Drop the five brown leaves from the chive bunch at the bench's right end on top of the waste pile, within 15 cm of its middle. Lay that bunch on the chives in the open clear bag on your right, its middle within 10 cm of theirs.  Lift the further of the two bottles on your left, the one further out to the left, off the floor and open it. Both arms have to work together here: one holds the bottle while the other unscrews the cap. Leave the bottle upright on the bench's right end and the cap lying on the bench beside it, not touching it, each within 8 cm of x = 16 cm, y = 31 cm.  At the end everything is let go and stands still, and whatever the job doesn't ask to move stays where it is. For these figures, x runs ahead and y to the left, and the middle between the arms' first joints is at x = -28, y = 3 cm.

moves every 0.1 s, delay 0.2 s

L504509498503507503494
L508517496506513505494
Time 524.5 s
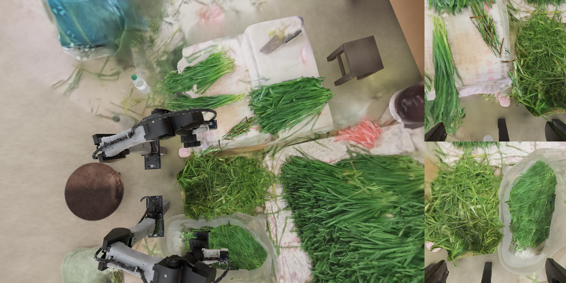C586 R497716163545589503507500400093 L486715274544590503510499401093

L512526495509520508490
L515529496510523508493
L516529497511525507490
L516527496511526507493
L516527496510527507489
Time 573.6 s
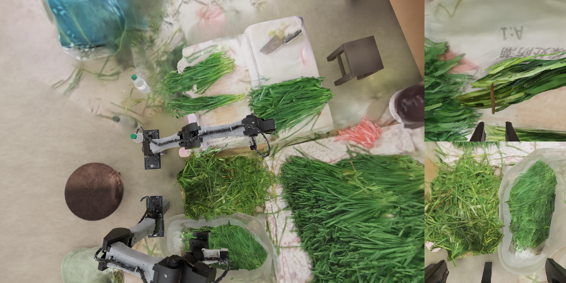C586 R497716163545589503507500400093 L545773290509596525403514481021

L501506508501505501500
L502508505500504501500
L501510504500503501500
L501510504
L501511505
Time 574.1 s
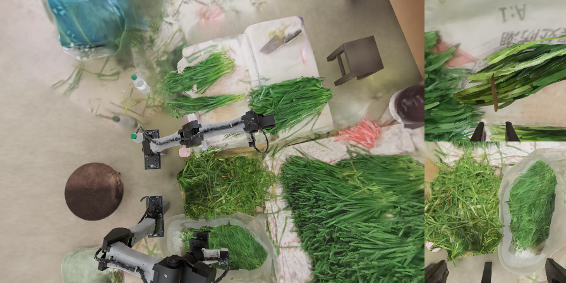C586 R497716163545589503507500400093 L545774293509596526402513485021

L501509505
L501506505
L500505504
L500503503
L500503502
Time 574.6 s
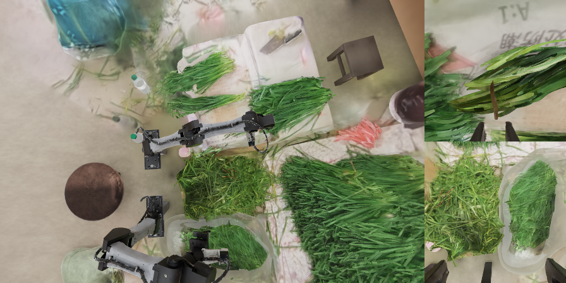C586 R497716163545589503507500400093 L545777294509596526402513485021

L499503502
L499502502
L499502502
L499502501
hold
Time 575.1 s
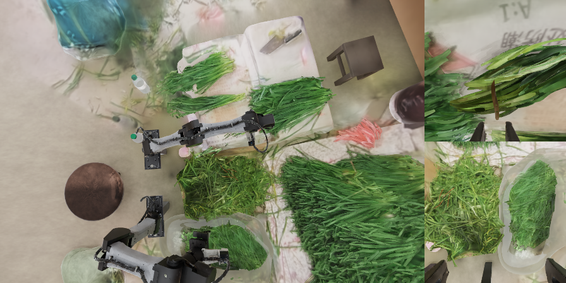C586 R497716163545589503507500400093 L545777294509596526402513486021

hold
hold
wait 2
L502503499501500499500
L503506500503500499500
L504505500503500499500
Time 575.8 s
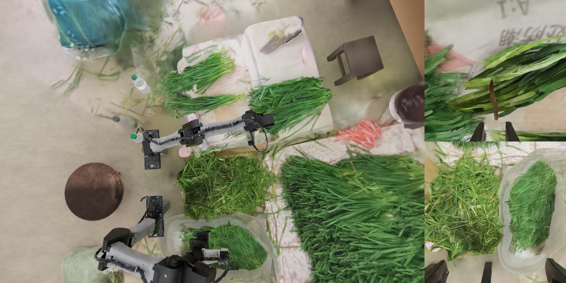C586 R497716163545589503507500400093 L545778295509596526402512486021

L506502500504500498500
L506502501504500497500
L504503501503500498500
L503503499503500498500
L504501499502500498500
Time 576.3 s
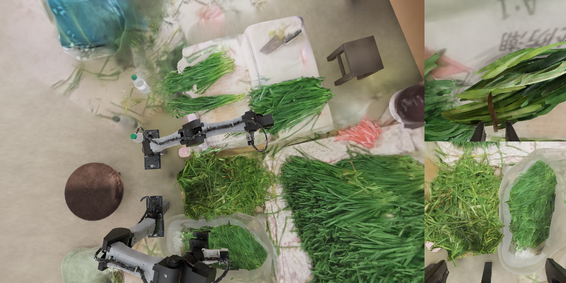C586 R497716163545589503507500400093 L545782296508596528402512486021

L504500499
L500500500500500500500
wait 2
L501500498
L501502498500500500495
L501504498500500500495
L501504498500500500480
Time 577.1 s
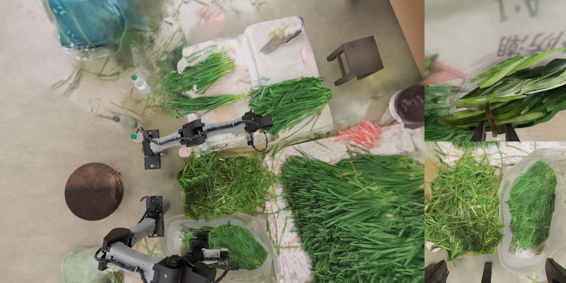C586 R497716163545589503507500400093 L545783296508596528402512486020

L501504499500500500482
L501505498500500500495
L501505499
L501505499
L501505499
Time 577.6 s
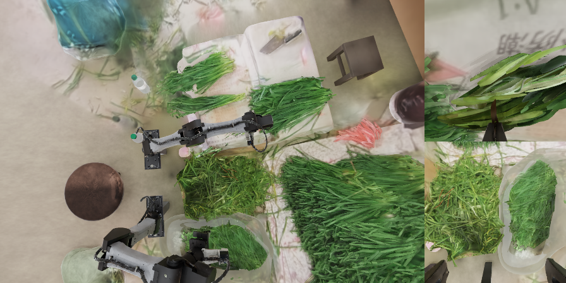C586 R497716163545589503507500400093 L545783296508595529402512486003

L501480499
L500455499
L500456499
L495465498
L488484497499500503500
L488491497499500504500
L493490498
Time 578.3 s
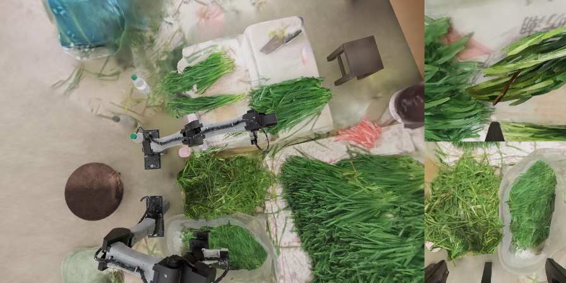C586 R497716163545589503507500400093 L547774296509595529402514486000

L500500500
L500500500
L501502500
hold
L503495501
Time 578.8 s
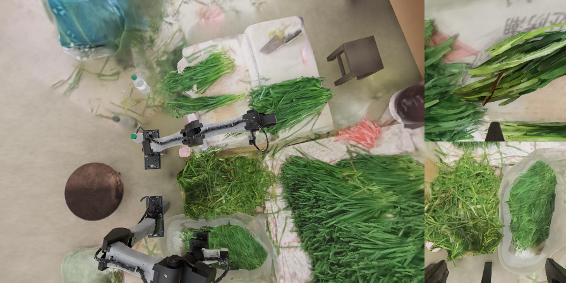C586 R497716163545589503507500400093 L545776296506596528401510486000

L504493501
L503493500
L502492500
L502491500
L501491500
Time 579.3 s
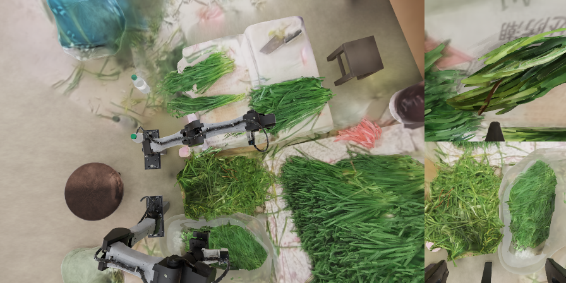C586 R497716163545589503507500400093 L545777296506596528401510486000

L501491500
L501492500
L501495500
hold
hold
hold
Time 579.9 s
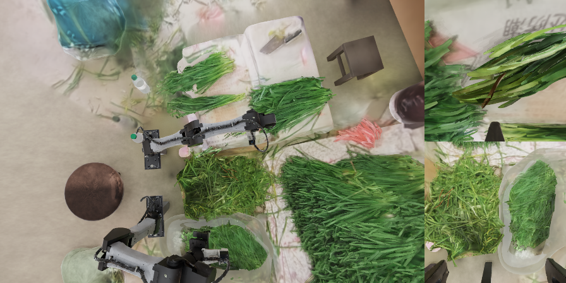C586 R497716163545589503507500400093 L545775296508595529402512486000

L501500500500492498514
L501501500499485496506
L501503500499478494500
L499507500498475494500
L499508500498473494500
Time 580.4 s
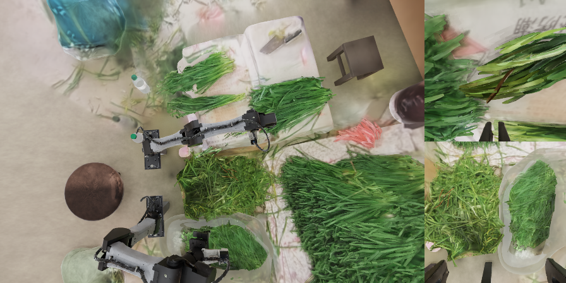C586 R497716163545589503507500400093 L547773296510595529404517477003

L498508500498472493500
L499509500498471493505
L499509500499471493505
L501506500499471492505
L501506500499472492500
